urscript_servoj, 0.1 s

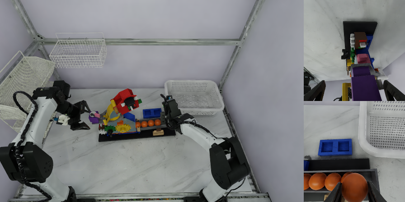R joints 26 94 65 -20 14 16, 415 -149 134, 68 6 -73, 8 -100 -1, 39. L joints 3 97 98 -82 25 -96, 339 255 213, 16 -41 -90, 98 15 11, 90. Camera -120 -41 891, 65 -2 -76, -2 -100 1
servoj([0.4476, 1.6470, 1.1406, -0.3505, 0.2407, 0.2823]) # right
rq_move(149) # right
servoj([0.0594, 1.7002, 1.7121, -1.4244, 0.4314, -1.6795]) # left
rq_move(11) # left

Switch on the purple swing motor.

rq_move(158) # right
servoj([0.0387, 1.6978, 1.7094, -1.4137, 0.4251, -1.7019]) # left
rq_move(10) # left
